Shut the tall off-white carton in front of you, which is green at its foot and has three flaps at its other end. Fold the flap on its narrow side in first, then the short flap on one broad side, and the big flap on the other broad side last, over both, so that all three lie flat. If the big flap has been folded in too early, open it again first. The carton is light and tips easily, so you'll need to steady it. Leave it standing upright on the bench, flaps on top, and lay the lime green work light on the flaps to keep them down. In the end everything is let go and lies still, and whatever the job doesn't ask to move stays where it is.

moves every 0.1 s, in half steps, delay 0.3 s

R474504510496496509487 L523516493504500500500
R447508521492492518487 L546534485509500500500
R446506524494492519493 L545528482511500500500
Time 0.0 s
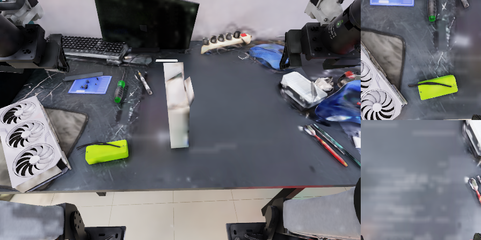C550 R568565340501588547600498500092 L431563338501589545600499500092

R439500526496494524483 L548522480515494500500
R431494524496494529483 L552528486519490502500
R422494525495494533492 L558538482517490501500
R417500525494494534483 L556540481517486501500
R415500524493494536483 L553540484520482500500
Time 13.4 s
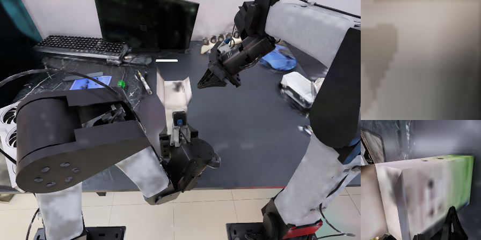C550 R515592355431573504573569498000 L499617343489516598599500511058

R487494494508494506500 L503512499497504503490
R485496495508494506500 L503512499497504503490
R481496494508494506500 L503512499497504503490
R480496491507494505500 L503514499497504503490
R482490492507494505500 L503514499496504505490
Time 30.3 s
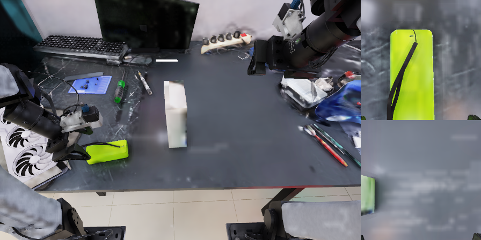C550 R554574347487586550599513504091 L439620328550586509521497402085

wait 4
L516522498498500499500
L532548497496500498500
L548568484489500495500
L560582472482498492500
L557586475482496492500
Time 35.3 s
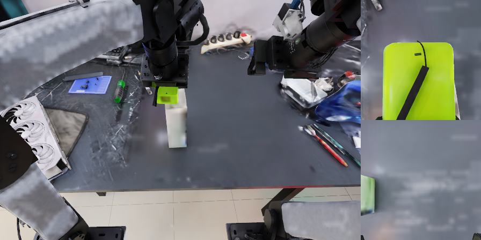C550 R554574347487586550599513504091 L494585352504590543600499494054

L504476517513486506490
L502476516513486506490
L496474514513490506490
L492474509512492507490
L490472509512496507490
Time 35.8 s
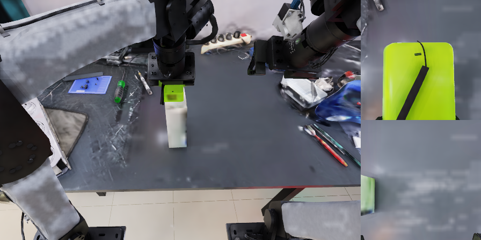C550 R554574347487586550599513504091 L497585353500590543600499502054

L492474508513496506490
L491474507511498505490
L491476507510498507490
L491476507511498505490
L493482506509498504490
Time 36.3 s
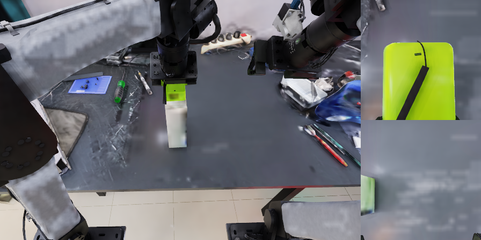C550 R554574347487586550599513504091 L497585354499590543600499505054

L495490502
L497490501
L498492499
L501492498
L501494498
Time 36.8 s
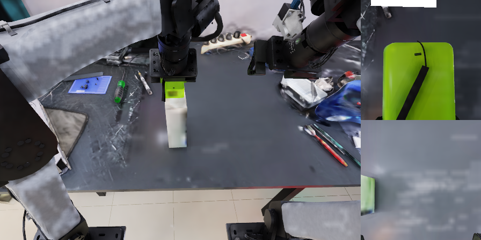C550 R554574347487586550599513504091 L496583355495588547600502506054

L501494498
L501494498
L501494498
L501496498
L500496500
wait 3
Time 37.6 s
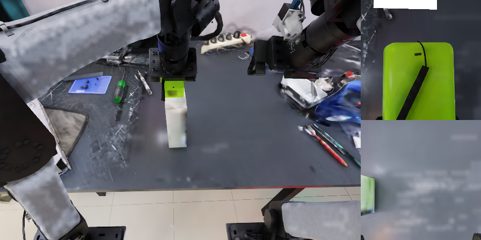C550 R554574347487586550599513504091 L496582355496588548600502506054

L501528492495502502490
L505554485491502505490
L500572480491502507490
L495580481490502509490
L491570485491500507490
L489558486493500506490
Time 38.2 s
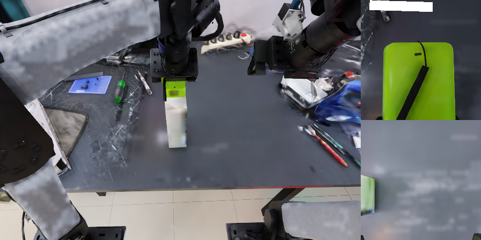C550 R554574347487586550599513504091 L497584355497587549600501505054

L495534491497500503490
L501522498497500503490
L501522498494500504527
L501522498494500504527
L501522498494500504517
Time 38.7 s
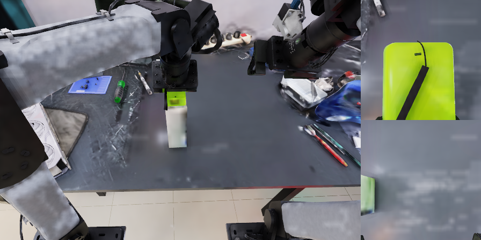C550 R554574347487586550599513504091 L498589354498587550600500505054

L501522498494500504500
L501522498494500504500
L501522498494500504500
L502500486494500504500
L502478475494500504500
L504446465
L505424463
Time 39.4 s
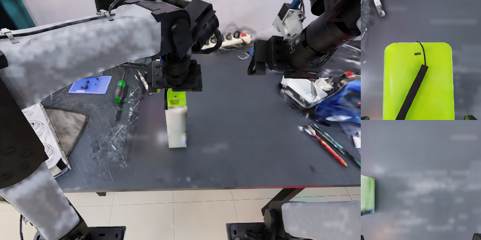C550 R554574347487586550599513504091 L497590354497587549600500505080

L505404454503498497513
L503390447506498496513
L504418467507496494506
L500458489506496496500
L494492499
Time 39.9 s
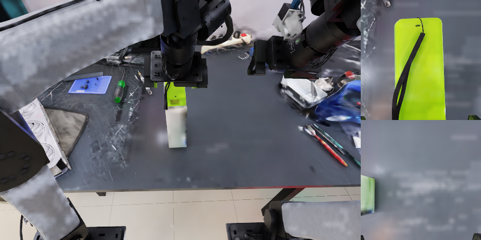C550 R554574347487586550599513504091 L498577345495589545600504503089

L494500499
L494500499
L494500499
hold
hold
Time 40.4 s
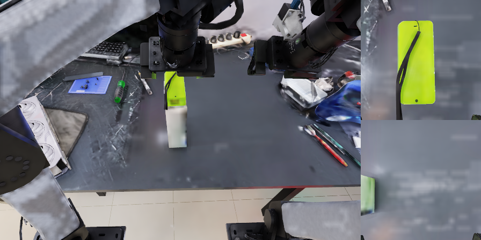C550 R554574347487586550599513504091 L499569342498588548600501504092

hold
hold
hold
hold
hold
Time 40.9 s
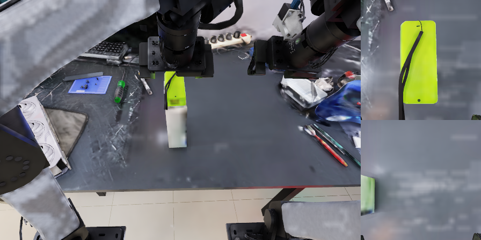C550 R554574347487586550599513504091 L499569342497588548600501505092

hold
hold
hold
hold
hold
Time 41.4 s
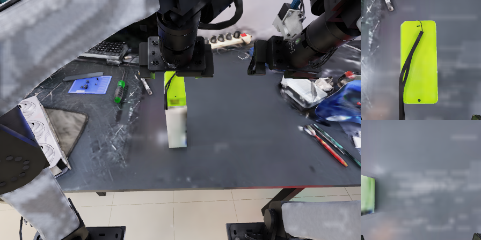C550 R554574347487586550599513504091 L498569342496588548600502505092

hold
hold
hold
hold
hold
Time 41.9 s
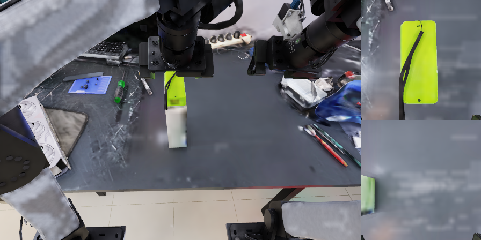C550 R554574347487586550599513504091 L498569342496588548600502505092

done
